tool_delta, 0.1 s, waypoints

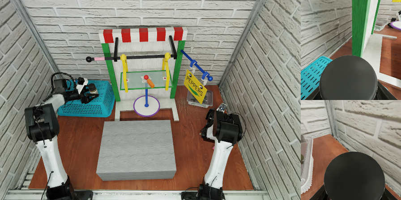R 444 870 595, 58 25 77, 80 0 -60, 66. L -334 759 669, 85 25 46, 48 0 -88, 66. Camera 903, 1 78 62, 100 -1 0

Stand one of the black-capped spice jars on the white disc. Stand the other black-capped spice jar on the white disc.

R501500500500500500501 L494499500502499499501
